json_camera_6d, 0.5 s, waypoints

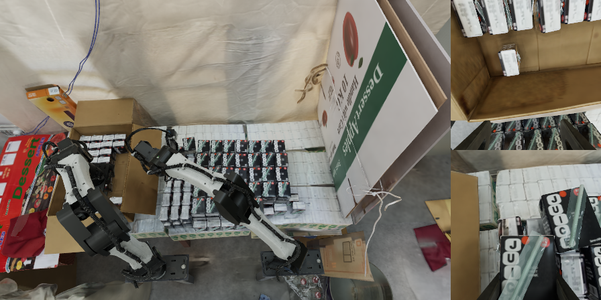R -193 28 984, 6 -14 99, 100 3 -5, 46. L -414 126 904, 5 41 91, 5 -91 41, 68. Camera 967, 0 -49 -87
{"right": {"position": [-0.193, 0.028, 0.984], "rotation": [0.027, -0.989, -0.145, 0.998, 0.035, -0.052], "gripper": 0.046}, "left": {"position": [-0.414, 0.126, 0.904], "rotation": [-0.997, -0.026, 0.066, 0.051, -0.912, 0.408], "gripper": 0.068}}

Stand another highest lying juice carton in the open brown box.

{"right": {"position": [-0.198, 0.014, 0.932], "rotation": [-0.160, -0.962, -0.220, 0.968, -0.196, 0.154], "gripper": 0.041}, "left": {"position": [-0.365, 0.101, 0.889], "rotation": [-0.925, -0.192, 0.328, 0.269, -0.941, 0.207], "gripper": 0.068}}
